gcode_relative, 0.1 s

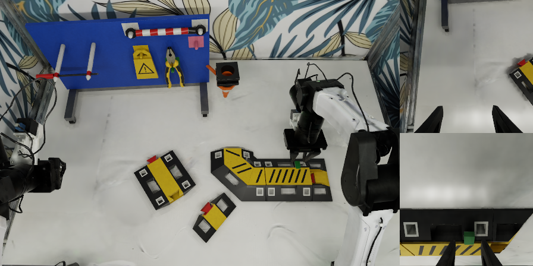R 345 -261 50, -25 0 -97, 0 -100 0, 29. L 252 357 218, 57 -1 -82, -1 -100 0, 58. Camera -10 -2 861, 48 2 -88, 1 -100 -2

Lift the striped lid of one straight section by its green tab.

T1 G91 G1 X-2.3 Y-0.5 Z-2.3 A0.0 B0.4 C0.0 S27.8
T2 G91 G1 X0.0 Y0.0 Z0.0 A0.0 B0.0 C0.0 S58.4
